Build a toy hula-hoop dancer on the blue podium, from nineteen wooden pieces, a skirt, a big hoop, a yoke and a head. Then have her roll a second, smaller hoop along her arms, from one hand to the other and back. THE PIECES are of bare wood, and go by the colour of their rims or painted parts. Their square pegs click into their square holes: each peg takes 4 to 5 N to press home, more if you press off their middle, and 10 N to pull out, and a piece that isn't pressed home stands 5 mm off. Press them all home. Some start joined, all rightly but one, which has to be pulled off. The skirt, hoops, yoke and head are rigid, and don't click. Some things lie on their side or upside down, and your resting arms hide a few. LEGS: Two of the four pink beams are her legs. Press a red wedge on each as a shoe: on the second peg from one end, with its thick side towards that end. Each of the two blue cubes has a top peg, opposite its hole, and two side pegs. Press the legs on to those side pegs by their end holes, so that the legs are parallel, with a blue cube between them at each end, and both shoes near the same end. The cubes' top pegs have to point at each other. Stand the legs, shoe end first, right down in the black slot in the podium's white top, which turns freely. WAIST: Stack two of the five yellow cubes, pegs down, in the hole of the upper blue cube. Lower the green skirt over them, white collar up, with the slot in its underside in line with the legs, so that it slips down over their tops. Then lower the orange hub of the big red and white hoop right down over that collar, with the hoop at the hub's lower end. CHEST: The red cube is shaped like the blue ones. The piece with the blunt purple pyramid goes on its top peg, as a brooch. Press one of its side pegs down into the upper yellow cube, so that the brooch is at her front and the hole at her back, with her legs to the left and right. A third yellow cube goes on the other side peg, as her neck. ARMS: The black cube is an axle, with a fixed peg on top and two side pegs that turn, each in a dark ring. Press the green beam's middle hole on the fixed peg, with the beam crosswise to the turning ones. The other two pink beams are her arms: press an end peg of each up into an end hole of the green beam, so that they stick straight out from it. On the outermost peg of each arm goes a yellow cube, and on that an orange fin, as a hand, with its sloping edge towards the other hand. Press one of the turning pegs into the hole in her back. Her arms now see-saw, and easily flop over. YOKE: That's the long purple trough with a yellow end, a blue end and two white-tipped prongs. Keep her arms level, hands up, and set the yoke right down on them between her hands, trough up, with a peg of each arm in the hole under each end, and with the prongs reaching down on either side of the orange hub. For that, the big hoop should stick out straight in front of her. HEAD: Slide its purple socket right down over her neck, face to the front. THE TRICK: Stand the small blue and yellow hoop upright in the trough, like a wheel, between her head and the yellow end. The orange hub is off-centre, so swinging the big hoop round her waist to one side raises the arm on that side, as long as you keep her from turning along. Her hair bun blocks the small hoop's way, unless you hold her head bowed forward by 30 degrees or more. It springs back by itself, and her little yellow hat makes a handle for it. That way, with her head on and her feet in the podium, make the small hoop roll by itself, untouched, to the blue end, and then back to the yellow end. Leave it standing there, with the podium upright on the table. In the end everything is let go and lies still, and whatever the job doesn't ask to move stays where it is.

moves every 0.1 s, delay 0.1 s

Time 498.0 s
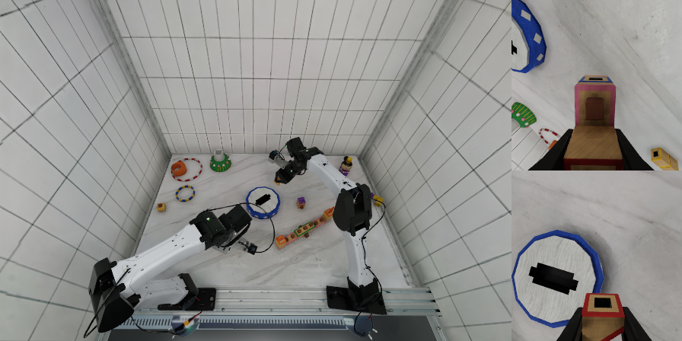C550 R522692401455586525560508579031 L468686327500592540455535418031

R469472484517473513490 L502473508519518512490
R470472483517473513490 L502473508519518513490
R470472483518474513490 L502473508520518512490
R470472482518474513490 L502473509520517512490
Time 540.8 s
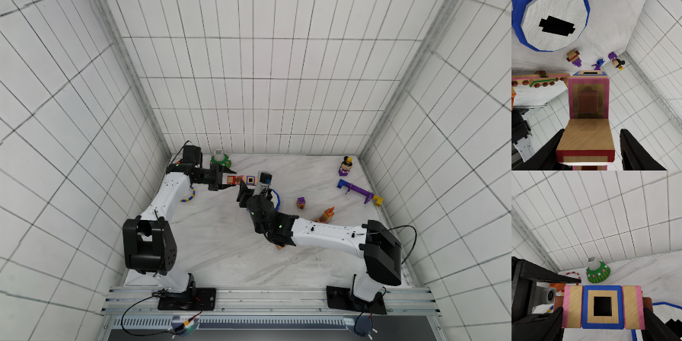C550 R492654365480514597592537514063 L475662378582549528506442582043

L500501502
hold
hold
hold
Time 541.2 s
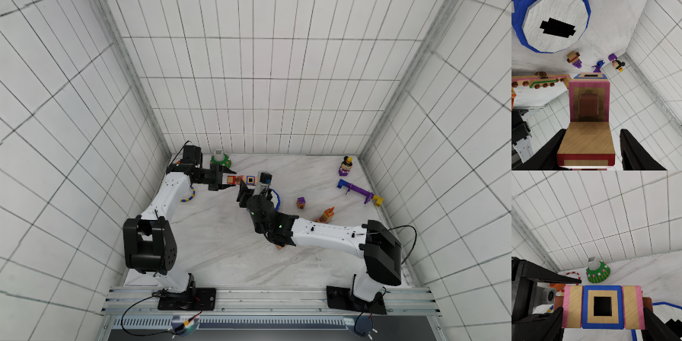C550 R492654365480514597592537514063 L475662378582550529506443582043

hold
R501499501 L500500500501500500513
R502499502 L500500500500500500513
R502499502 L496498499500500500507
R502499502 L491495497
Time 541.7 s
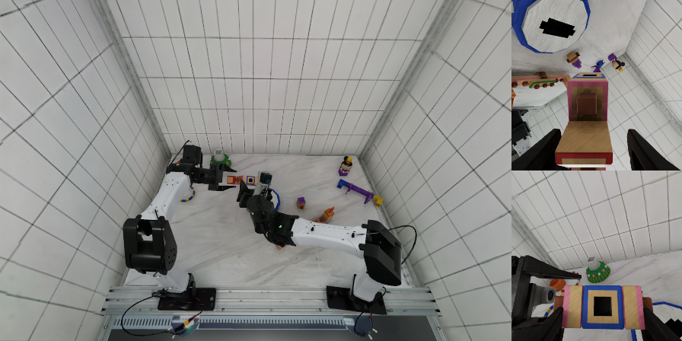C550 R492654365480514597592537514063 L475662378582550529506443582055

R501498502 L485491494
R501498502 L481488492
R501497502 L481487488
R501497502 L483486486501504499500
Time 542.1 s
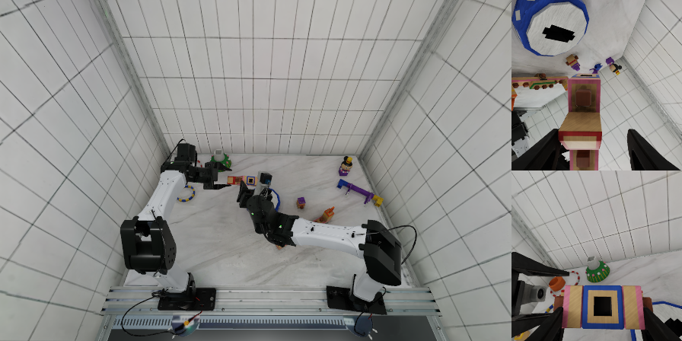C550 R492654365480514597592537514063 L470660378580551531504444583055

R503500505499498497490 L488488486501504499500
R504503508498496493490 L493489486501505498500
R506508512495493488490 L499494488501504498500
R508511516494490483490 L501495490501504497500
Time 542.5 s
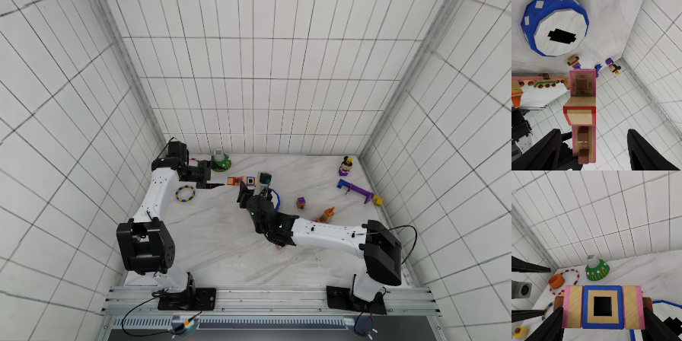C550 R492655366479516596593534515063 L464657377580552531505443582055

R510513518492488480490 L503496493501503497500
R509514518492485478490 L503496494501503498500
R508514516490483478490 L502496494501503498500
R507512516489482479490 L503496494501503498500
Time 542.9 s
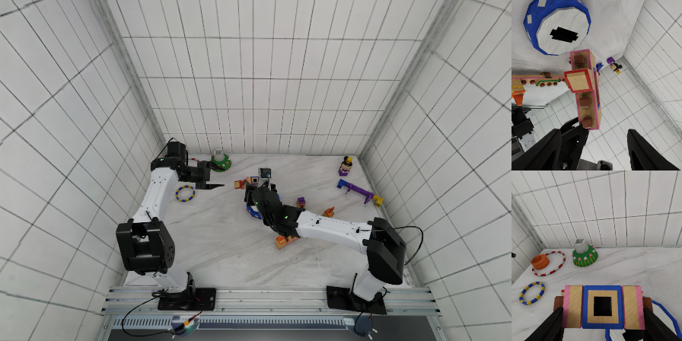C550 R497662371475529592596518520063 L464657376580552530505444583055

R507510515488481481490 L502496495501503498500
R507512514488480482490 L502496496502503498500
R508516513486479483490 L502496496502502498500
R509520512485478484490 L502496496502502497500
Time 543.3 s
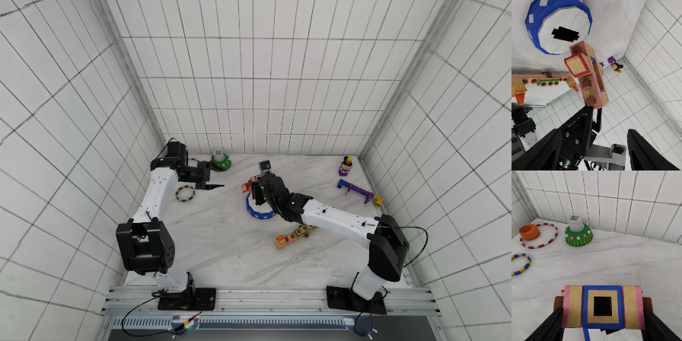C550 R502666378470545584595504532063 L464657375580552530506444583055

R503517507488482488490 L502496496501502497500
R501521506488483490490 L502496496501502497500
R500524504488484491490 L502496496501502498500
R500523505488485492490 L503496496501502498500
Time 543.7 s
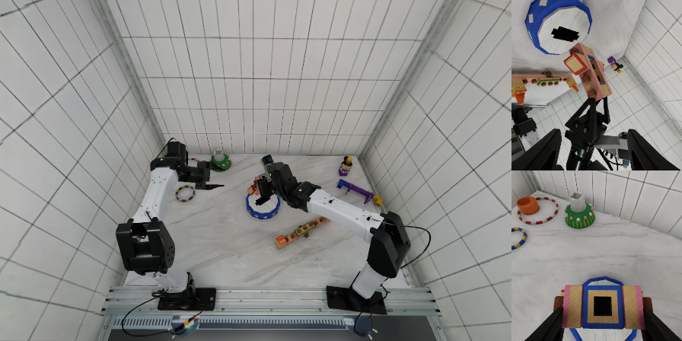C550 R506668381465558574590498545063 L464657375580552530506444583055

R501517506491489494490 L503496496501502498500
R500513505493491496490 L502496496501502498500
R497512504495491497490 L502496496501502498500
R498512505495492498490 L502496496501502498500
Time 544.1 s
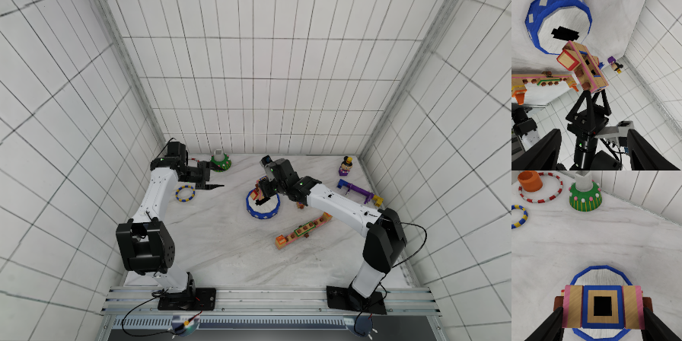C550 R507673382462566565585497552063 L464657375580552530506444583055

R499512507495493498490 L502496497502502498500
R499510507496494499490 L502496497502502498500
R498508506497495499490 L502496497502502498500
R497508506498495500490 L502497497501502498500
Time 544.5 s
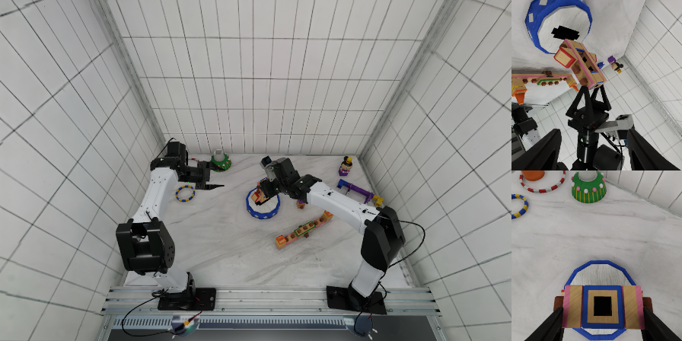C550 R508676382461569561583498555063 L464657375580552529506444583055

R496507506498496500490 L502497497501502498500
R497507506498497500490 L502497497501502498500
R497506506499497500490 L502497497
R497505506499497500490 L502497497
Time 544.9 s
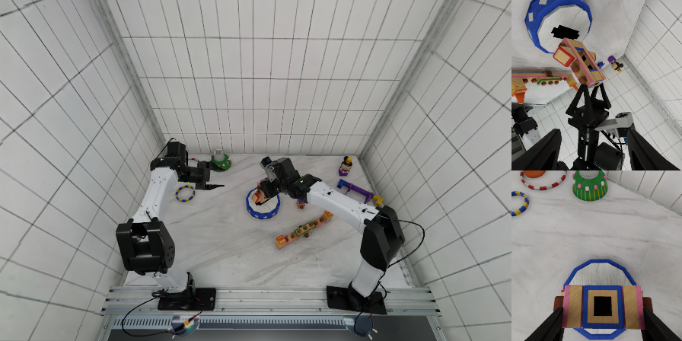C550 R508676382461570560583498556063 L464657375581551529506444582055

R497505506 L501497498
R497505506 L501498498
R497505506
R497504506
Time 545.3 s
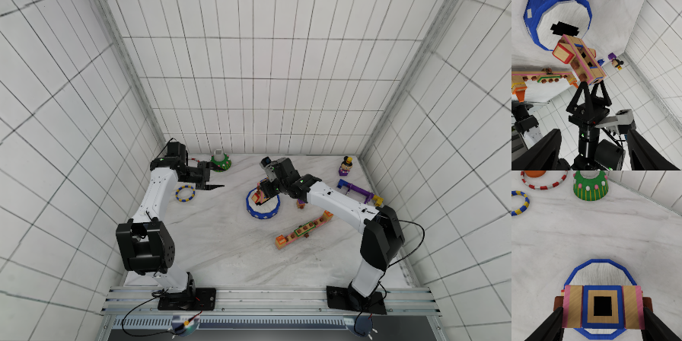C550 R508676382461570560582498557063 L465656375582550528506443582055

R497505506
R497503506
R497500505
R497499505
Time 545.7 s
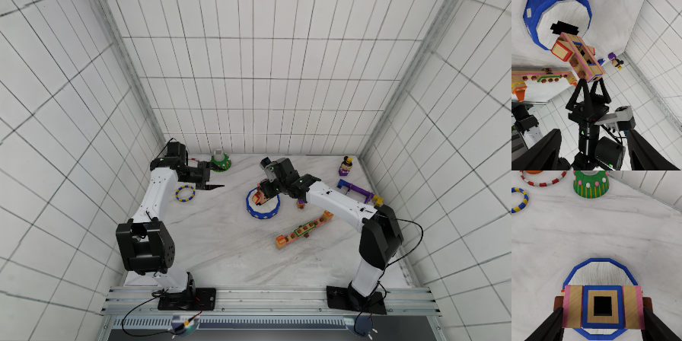C550 R508678383461570559582498557063 L465656375582550528506443582055

R497499505
R498499505
R498499505
R498499504
R498499503
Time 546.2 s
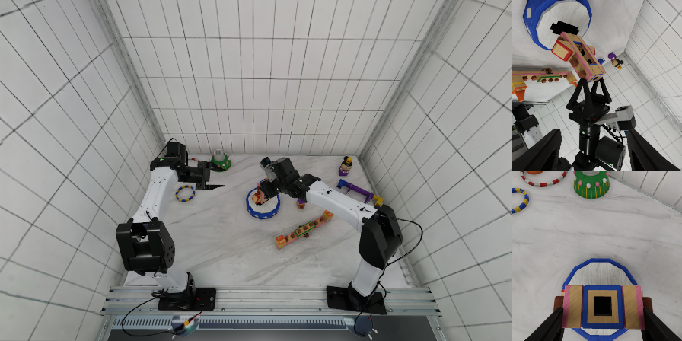C550 R508678383460570559582498558063 L465656375582550528506443582055

R497499503
R498499503
R498499503
R498499503
R498499503
R498499503
R498499503
R498499503
R498500503
R499500502
hold
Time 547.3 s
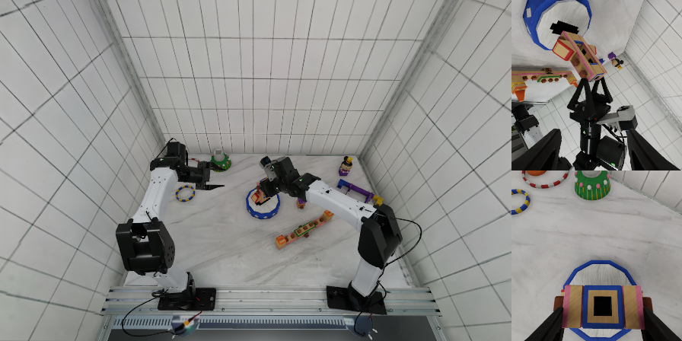C550 R508677384459570559581498558063 L465656375582550528506443582055

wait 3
R499504501
R499507502
R499510502500501501490
R499511502
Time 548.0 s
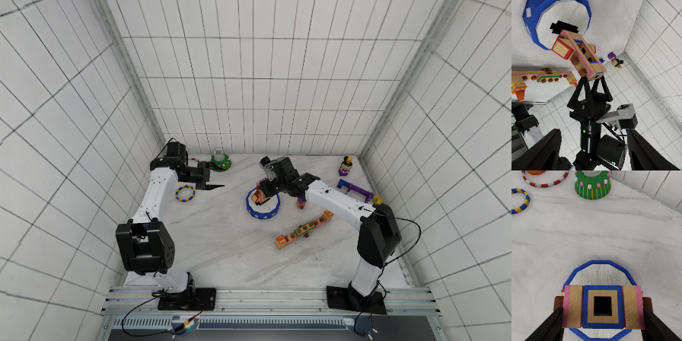C550 R507678384459570558581498558063 L465656374582550528506443582055

R499510501
R500511500
R501511499
R501512499
